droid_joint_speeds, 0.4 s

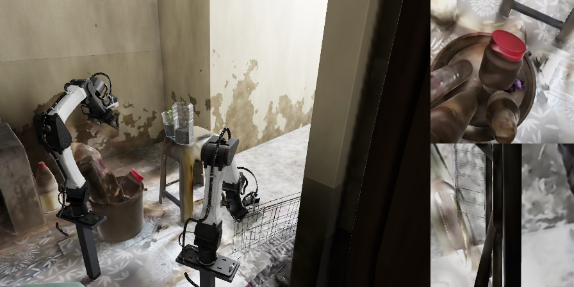R joints 4 106 41 -6 5 43, 330 -296 293, 33 -7 -94, -63 -76 -17, 16. L joints 13 76 99 -83 6 11, 275 350 661, 51 2 -86, 2 -100 -1, 94. Camera -665 -637 1107, 84 39 -39, 42 -91 0

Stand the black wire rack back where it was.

[-0.44, -0.27, -0.32, 0.05, -0.26, -0.61, 1.00, 0.00, 0.00, 0.00, 0.00, 0.00, 0.00, 0.00]
